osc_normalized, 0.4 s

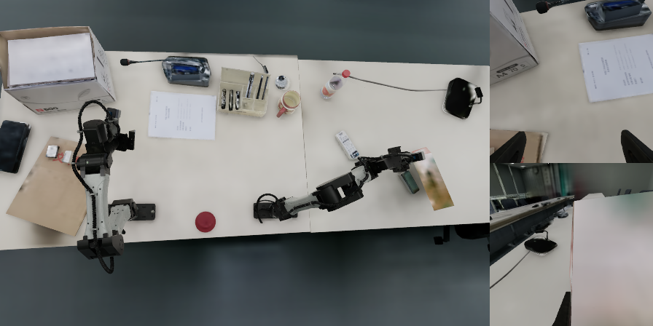R 217 -842 231, 23 -97 -5, -97 -23 -8, 5. L 296 312 225, 63 -10 -77, -17 -99 0, 94. Camera 9 8 1331, 15 -14 -98, -1 -99 14

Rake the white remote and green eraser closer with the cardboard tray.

[-0.073, 0.214, 0.004, 0.127, 0.040, 0.000, 1.00, 0.000, 0.000, 0.000, 0.000, 0.000, 0.000, -1.00]
